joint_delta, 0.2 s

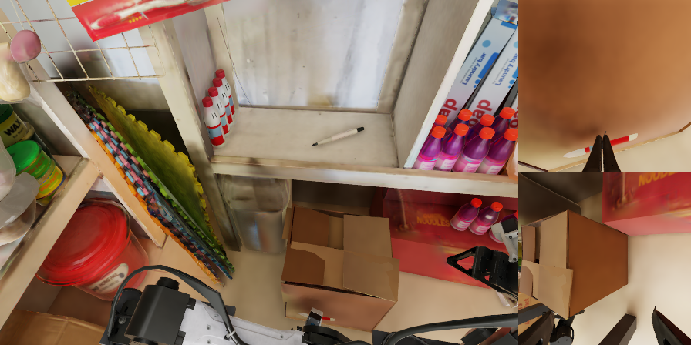R joints -50 127 44 -17 -40 -45, 236 -340 379, 42 51 -75, -1 -82 -57, 89. L joints -91 206 84 67 -66 -53, 151 -31 128, 91 -25 -33, -26 -97 0, 0. Camera -85 1 1038, 63 19 -75, 18 -98 -10

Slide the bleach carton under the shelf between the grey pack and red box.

R500500500500500500501 L534491525493472518500
